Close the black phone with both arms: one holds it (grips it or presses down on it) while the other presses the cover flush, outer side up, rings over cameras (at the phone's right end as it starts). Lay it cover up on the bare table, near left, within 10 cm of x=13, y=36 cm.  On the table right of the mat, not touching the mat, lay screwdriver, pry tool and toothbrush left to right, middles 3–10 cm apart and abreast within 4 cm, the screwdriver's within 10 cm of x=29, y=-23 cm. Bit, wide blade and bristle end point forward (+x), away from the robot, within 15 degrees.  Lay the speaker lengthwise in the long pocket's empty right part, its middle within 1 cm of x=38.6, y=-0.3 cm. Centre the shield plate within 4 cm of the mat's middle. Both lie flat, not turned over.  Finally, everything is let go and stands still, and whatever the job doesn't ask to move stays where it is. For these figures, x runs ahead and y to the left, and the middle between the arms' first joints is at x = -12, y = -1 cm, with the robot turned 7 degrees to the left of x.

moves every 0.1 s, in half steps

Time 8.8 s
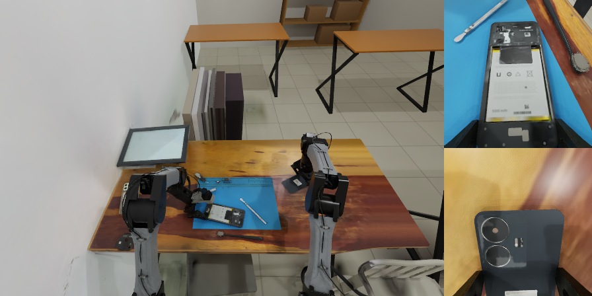C546 R590702393514599507545500411073 L480703352574564480474499403077

R502412516510500499490 L503468512508486497490
R484422502508500499490 L505470493504472498490
R469436495506500499490 L506472481498460496490
R445462476500502502490 L505474473492456497490
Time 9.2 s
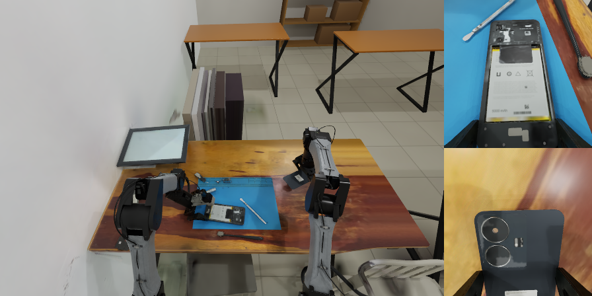C546 R589696392514599506544499410073 L480702351576565493486506401077

R424458468504502500490 L505478471485456495490
R421452474508502499490 L505478475483462494490
R421450476510504499490 L508478477485462493490
R425456472510506499490 L508476481489462493490
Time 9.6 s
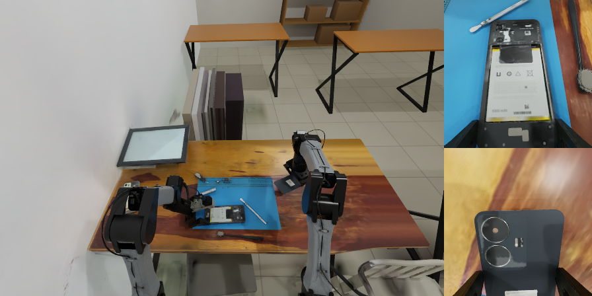C546 R577696385513599503544497410073 L480703347576565506505503400077

R435464473508506497490 L506476483491466495490
R431464473508506497490 L508476483489468493490
R427460473510506497490 L509476487493468493490
R435458477510506499490 L509476489493472493490
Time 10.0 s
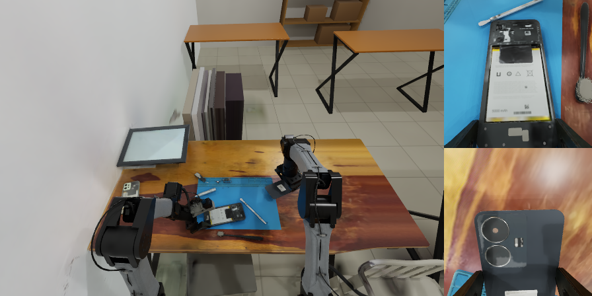C546 R566696379513599500542495409073 L480703344574565517521502402077

R431456477512506499490 L509480491493478493490
R427460475512508499490 L508482499495484492490
R435464477512506499490 L506482501497490494490
R431464477512506499490 L506484501500492496490
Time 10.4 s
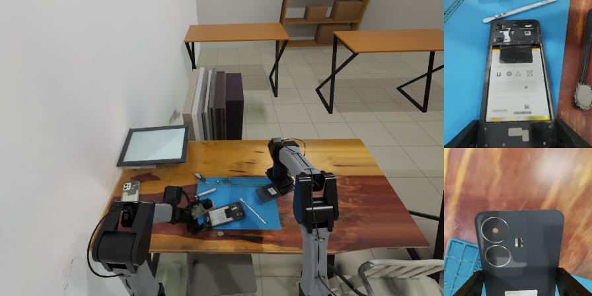C546 R555695375513599501540495409073 L480703343573565521528499404077

R429464473512506499490 L506488499502492496490
R437464476510506499490 L506490499500492496490
R431464475512506499490 L506492497500494496490
R429466471512508499490 L506494497
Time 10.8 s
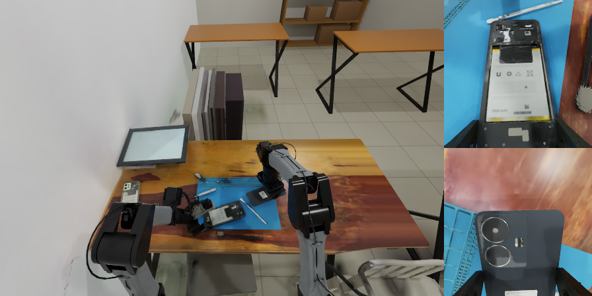C546 R544695370514599500538495408073 L481703344573564524531500405077

R437466474510508499490 L506496497
R433466475512508501490 L504498498
R431466471510508501490 L504500496
R439468472510506501490 L506502495
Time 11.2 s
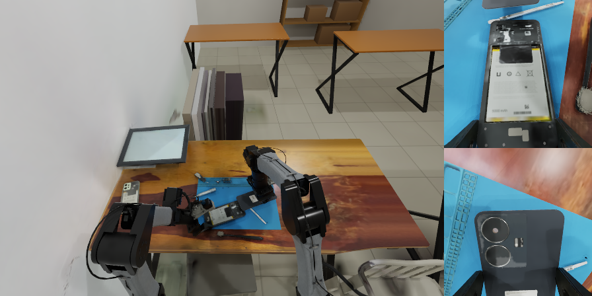C546 R533695366515599501536496407073 L481703344574563525532500405077

R433468471510506501490 L504502496
R430468467508508501490 L504502496
R437468470508508501490 L504502496
R432468469508506501490 L504502496
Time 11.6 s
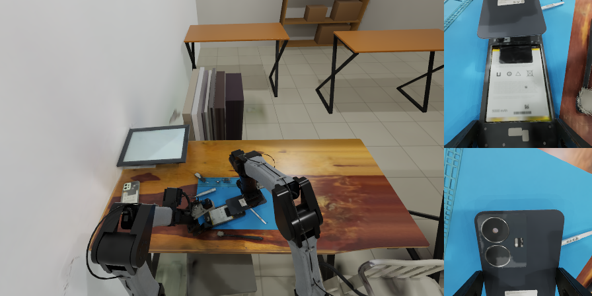C546 R522695361515599502535496406073 L481703344574563525532500405077

R430468467508508501490 L504502496
R437468470508506501490 L504502496
R437468474510506503490 L504502496
R444468482510508503490 L504502496
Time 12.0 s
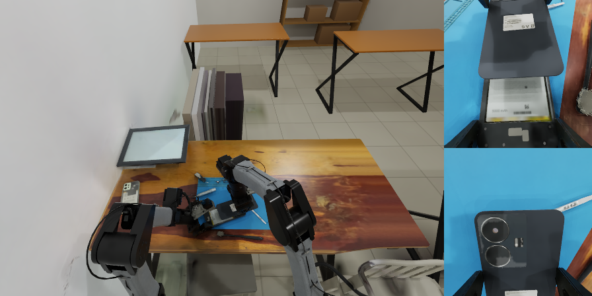C546 R512694355516599501533496406073 L481703344574563525532500405077

R446468484508506503490 L502502496
R461470492508504503490 L502502496
R465478496508504503490 L502502496
R469486493506504501490 L502500496
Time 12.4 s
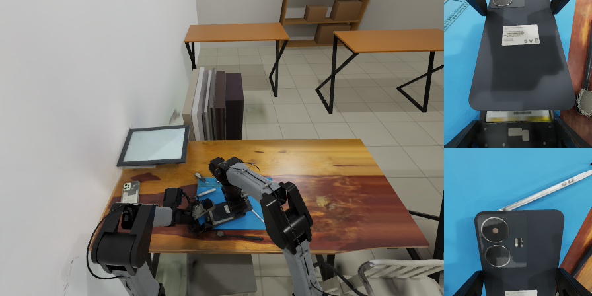C546 R507693353515599502530498405073 L481703344574563525532500405077

R469486495506502501490 L502502496
R477494496 L502502496
R486502499 L502500496
R492508501 L500502496
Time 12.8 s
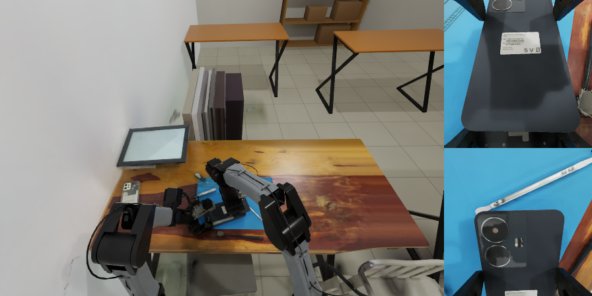C546 R505693353515599503529499404073 L481703344574563525532500405077

R494510499
R496516496
R497522494
R497520492
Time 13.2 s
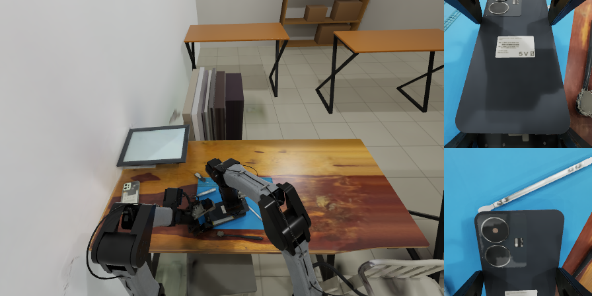C546 R504693353514599505529501404073 L481703344574563525532500405077

R499516492
R499512492
R497510492
R497510492
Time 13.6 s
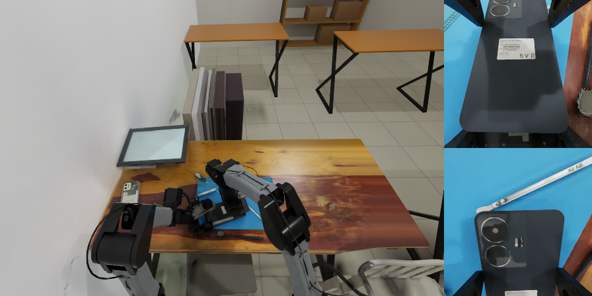C546 R504694353514599504529500404073 L481703344574563525532500405077

R497510494
R497508494
R500506496
hold
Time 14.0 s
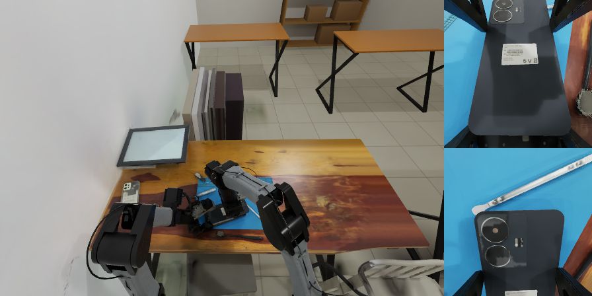C546 R504695352515599504530499405073 L481703344574563525532500405077

hold
hold
hold
R488500499 L500500498498502500516
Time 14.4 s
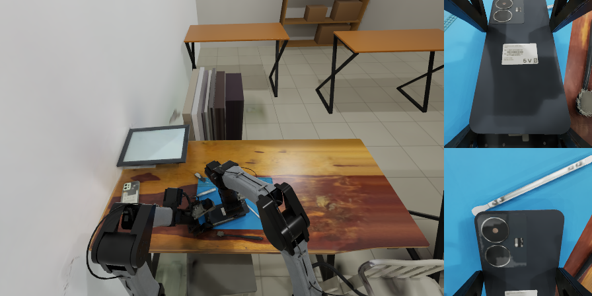C546 R504696352515599504530499405073 L481703344574563525532500405077

R478502500500498500490 L500500498498502500516
R478502500 L500498500500502500514
R477496508 L497500506
R477490512505498506490 L497500508
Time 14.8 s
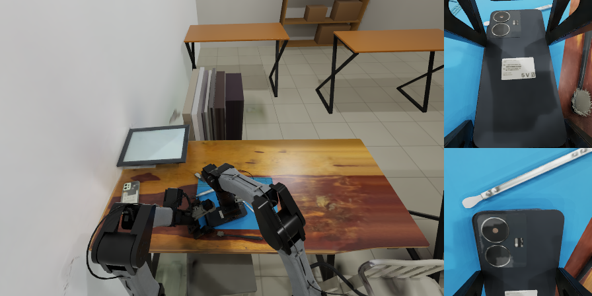C546 R502698351517599503531498405073 L482703343575562523531499405091

R481486514505498506490 L497500506
R485490512 L497500506
R489494511 L497500508
R489498511 L497500506
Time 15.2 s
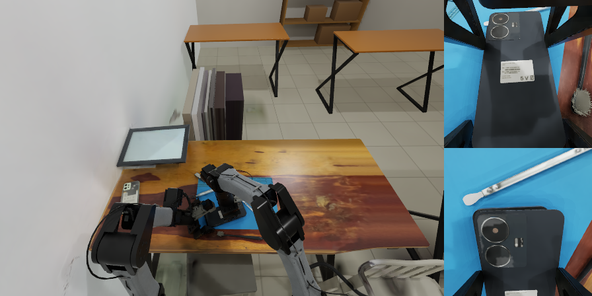C546 R501698351516599503532498405073 L482703343575562523531499405091

R489500509 L499500506
R491502507 L499500506
R492504505 L499500506
R496504502 L499500506
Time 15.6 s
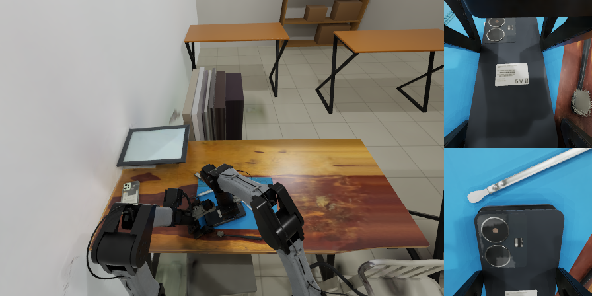C546 R500699352515599505532500405073 L482703343575562523531499405091

L499500506
L499500506
L498498504
L500500502
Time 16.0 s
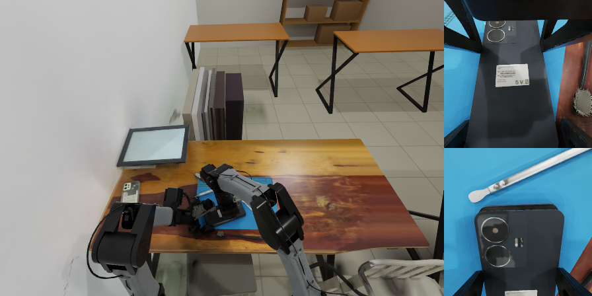C546 R500699352515599505532500405073 L481703343574563523531499405091

L500500502
L500500502500498500460
L498500502500498500460
L500500496500500500460
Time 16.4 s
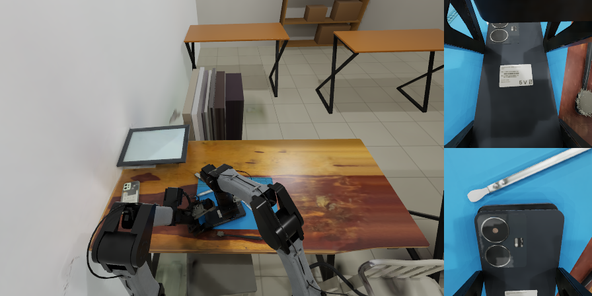C546 R500699352515599505532500405073 L481703344574563524531499405077

L502500496500500500460
L502500496500500500460
R502504496500502500490
R503508494500504500490
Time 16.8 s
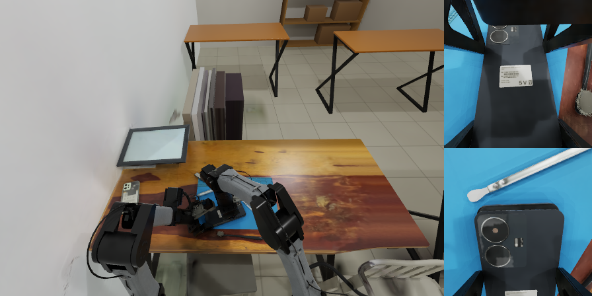C546 R500700352515599505532500405073 L481703344574563524531500405077

R503514494
R501516492
R503520490496506500490
R505524487494506499490
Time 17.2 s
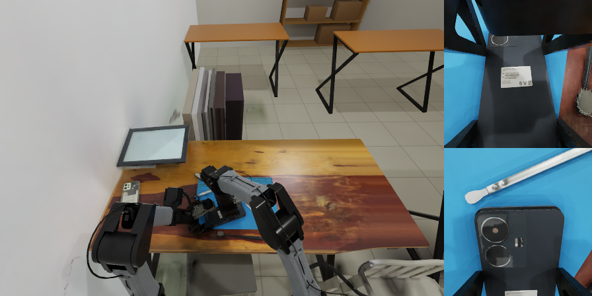C546 R500701352515599506533500406073 L481703344574563524531500405077

R505526485494506499490
R506532483492508499490
R508532479490508497490
R508534477490508497490
R509540475487508495490
R511548471485508495490
R511548471485508495490
R515554466483508494490
R500500500500500500490 L500500500
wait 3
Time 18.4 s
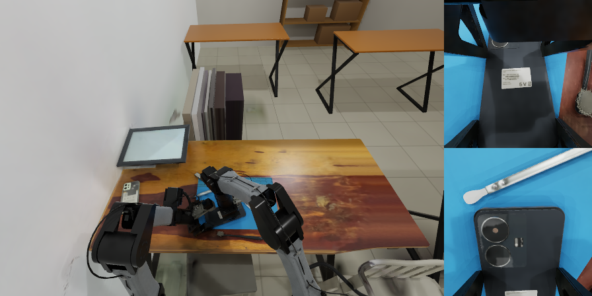C546 R500702352515599506533500406073 L481703344574563524531500405077

L500500500500500500516
L500500500500500500516
L500500500500500500514
hold
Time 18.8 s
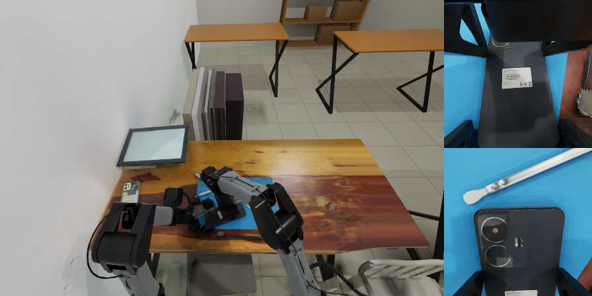C546 R500702352515599506533500406073 L481703344574563524532500405091

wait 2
R491478507502500504490
R486452518507500505490
R484432518507500507490
R484418518507500507490
R500436516507502507490
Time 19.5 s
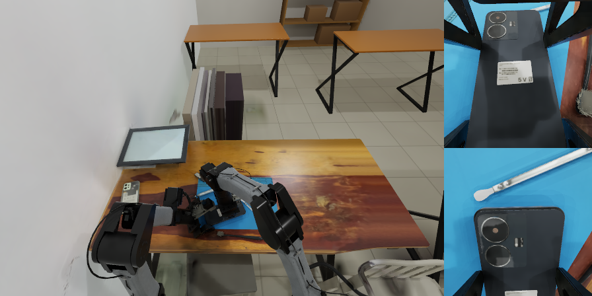C546 R500697353516599505533499406073 L481703344574563524532500405091

R514454515507502505490
R530464513505504506490
R537466512505504506490
R541466510504502504490
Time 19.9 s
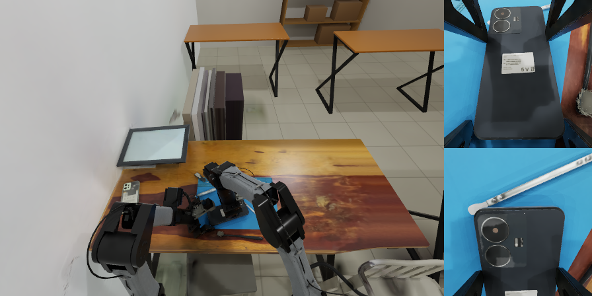C546 R503698353517599502531497405073 L481703344574563524532500405091

R529456511507500505490
R519450512509498507490
R515450510511498509490
R517454510509500507490
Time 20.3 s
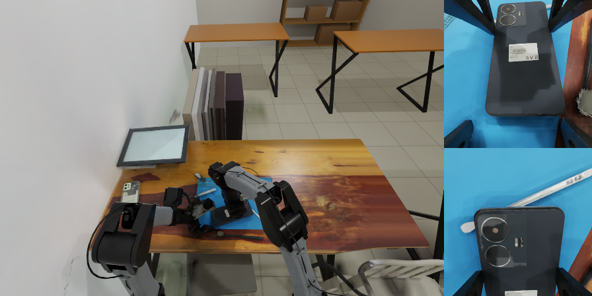C546 R508699352518598500530494405073 L481703344574563524532500405091

R513456511509500507490
R509460511509498507490
R505466510511498507490
R501462510511498509490
